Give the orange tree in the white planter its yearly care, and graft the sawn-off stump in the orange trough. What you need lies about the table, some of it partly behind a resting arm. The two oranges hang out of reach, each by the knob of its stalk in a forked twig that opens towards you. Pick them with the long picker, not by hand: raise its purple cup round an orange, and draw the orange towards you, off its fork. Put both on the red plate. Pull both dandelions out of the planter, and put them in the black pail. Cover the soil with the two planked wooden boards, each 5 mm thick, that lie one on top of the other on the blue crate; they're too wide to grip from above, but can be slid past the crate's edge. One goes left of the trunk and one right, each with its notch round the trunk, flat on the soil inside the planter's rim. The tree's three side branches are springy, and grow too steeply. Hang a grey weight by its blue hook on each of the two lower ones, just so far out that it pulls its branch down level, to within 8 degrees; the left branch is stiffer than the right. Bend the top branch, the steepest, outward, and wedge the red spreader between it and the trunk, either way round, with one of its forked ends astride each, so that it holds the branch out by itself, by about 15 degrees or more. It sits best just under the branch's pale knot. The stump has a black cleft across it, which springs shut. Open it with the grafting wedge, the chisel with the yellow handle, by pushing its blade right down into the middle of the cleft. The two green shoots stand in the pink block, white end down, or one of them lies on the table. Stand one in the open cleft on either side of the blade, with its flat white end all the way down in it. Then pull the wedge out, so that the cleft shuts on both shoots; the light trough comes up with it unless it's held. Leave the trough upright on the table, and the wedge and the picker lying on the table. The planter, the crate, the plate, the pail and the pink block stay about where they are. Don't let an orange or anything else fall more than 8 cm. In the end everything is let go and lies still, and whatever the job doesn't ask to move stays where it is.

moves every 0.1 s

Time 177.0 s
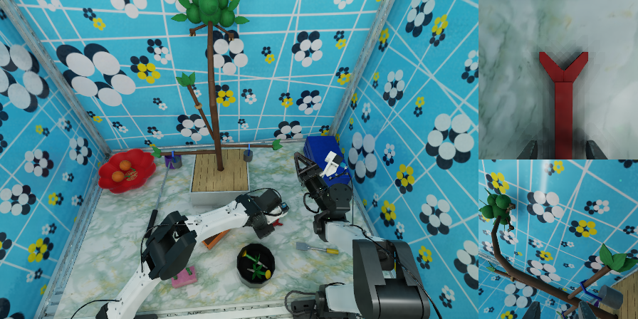C549 R542637373458476587521591535029 L521709340531594515544500410036

hold
L499501500500500500464
L499501500500500500464
L499501499500500500485
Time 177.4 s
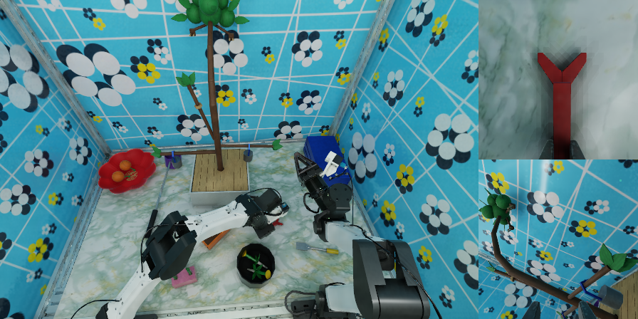C549 R542637373458476587521591535029 L521709340531594515544500410011

L498501499499500501490
L498501499499500501490
L498501499499500501490
L498501499
L498501499
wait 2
L494492498498500502490
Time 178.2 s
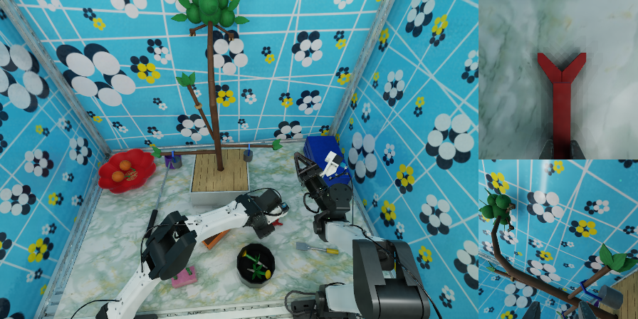C549 R542637373458476587521591535029 L521709340531594514544500410011

L490483497497500504490
L492469501498500502490
L498456507501500499490
L503452510503500496490
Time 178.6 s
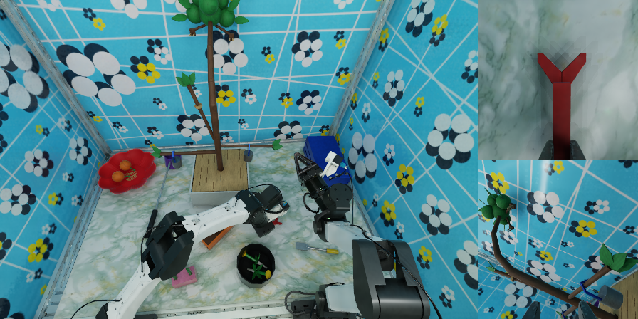C549 R542637373458476587521591535029 L520703340528595513544499410011

L495449512505498494490
L487448511506495493490
L482446511507494492490
R492504496499497498500 L480438513510493488490
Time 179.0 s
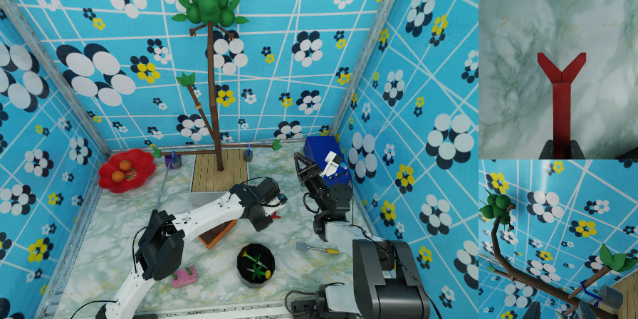C549 R542637373458476587521591535029 L517695341530594515546499411011

R483508492497495496500 L481435516512491485490
R476512489496493494500 L480436518514490483490
R468515484494490491500 L478439518514490483490
R465517480493489489500 L475442516514490483490
